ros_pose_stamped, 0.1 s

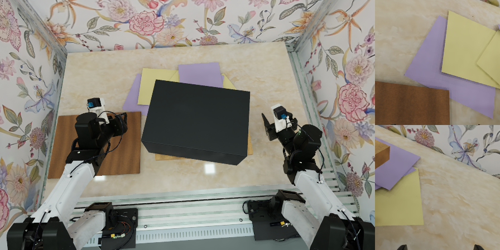R 334 -306 135, 94 21 -29, 29 -91 29, 52. L 359 267 118, 79 -19 -58, 1 -95 33, 59. Camera 18 22 857, 37 -2 -93, -6 -100 0
right_pose: {position: {x: 0.3335, y: -0.3063, z: 0.1351}, orientation: {x: 0.775, y: 0.207, z: 0.597, w: 0.025}}
right_gripper: {position: 0.0515}
left_pose: {position: {x: 0.3587, y: 0.2666, z: 0.1176}, orientation: {x: 0.885, y: 0.079, z: 0.434, w: 0.145}}
left_gripper: {position: 0.0586}

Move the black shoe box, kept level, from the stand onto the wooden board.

right_pose: {position: {x: 0.3200, y: -0.2912, z: 0.1550}, orientation: {x: 0.746, y: 0.304, z: 0.592, w: 0.016}}
right_gripper: {position: 0.0503}
left_pose: {position: {x: 0.3439, y: 0.2464, z: 0.1342}, orientation: {x: 0.896, y: 0.148, z: 0.349, w: 0.233}}
left_gripper: {position: 0.0582}
